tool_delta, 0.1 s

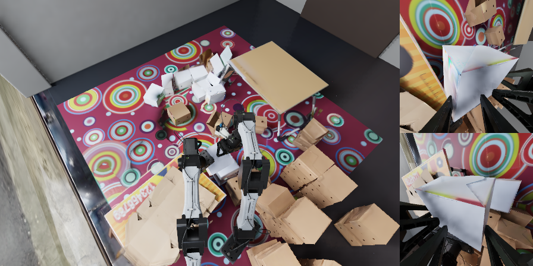R 116 926 436, -40 90 -20, 77 44 46, 65. L 42 931 391, 46 81 35, 69 -58 43, 48. Camera 1260, 0 86 51, 100 0 0

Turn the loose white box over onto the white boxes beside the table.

R500534512499497499499 L498512541498494500501
